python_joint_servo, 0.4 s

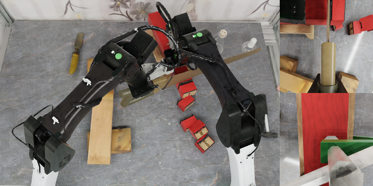R joints 21 130 122 -62 1 2, 487 -117 124, 31 11 -94, 33 -94 0, 50. L joints -40 121 124 -75 10 29, 350 -13 199, 13 -33 -94, -94 -35 -1, 24. Camera -1 -1 958, 40 1 -92, 1 -100 -1
right.servo_j([0.371, 2.270, 2.132, -1.086, 0.009, 0.032])
right.gripper.move(0.050)
left.servo_j([-0.693, 2.106, 2.168, -1.307, 0.176, 0.506])
left.gripper.move(0.024)

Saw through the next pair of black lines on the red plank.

right.servo_j([0.371, 2.281, 2.126, -1.080, 0.010, 0.035])
right.gripper.move(0.009)
left.servo_j([-0.703, 2.157, 2.205, -1.235, 0.220, 0.481])
left.gripper.move(0.022)
